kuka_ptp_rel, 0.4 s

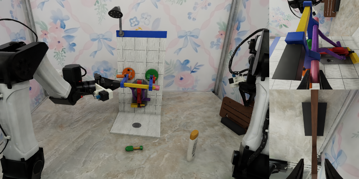R joints -31 112 104 -86 4 -47, 303 -492 151, -9 -3 -100, 29 -96 0, 37. L joints -12 98 43 54 59 91, 368 79 211, 32 -95 0, 0 0 -100, 15. Camera -317 18 484, 92 -2 -40, -2 -100 1

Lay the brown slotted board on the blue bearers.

R: GRIP(38.0)
L: PTP_REL {A1 0.01, A2 -0.10, A3 -0.10, A4 0.05, A5 -0.04, A6 0.00}
L: GRIP(12.9)
